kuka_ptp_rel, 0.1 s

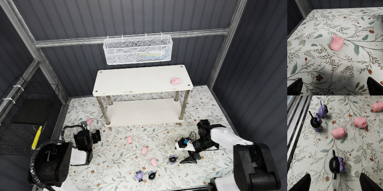R joints -2 80 40 -56 -50 -99, 184 -178 89, -5 78 -63, 100 7 0, 74. L joints -3 99 25 47 -15 -2, 397 330 48, 86 22 -45, 20 -98 -10, 94. Camera -120 10 874, 69 -4 -72, -10 -99 -4

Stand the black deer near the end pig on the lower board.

R: PTP_REL {A1 -0.03, A2 -0.16, A3 -0.18, A4 0.17, A5 0.03, A6 -0.08}
R: GRIP(74.9)
